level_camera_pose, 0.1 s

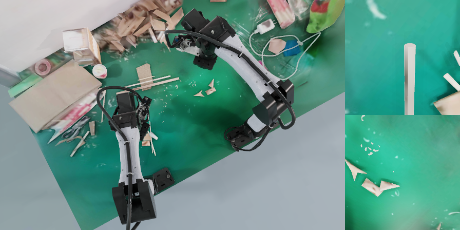R 108 1034 294, 0 100 -1, 35 0 94, 40. L -140 1167 70, 0 100 -1, 90 -1 -44, 6. Camera 1225, 0 99 10, 100 0 0
R527759323500600499535500594040 L465792268500600499590499456006

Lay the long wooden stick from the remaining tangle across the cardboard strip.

R527759323501600500535500594040 L465792268501600499590499456000
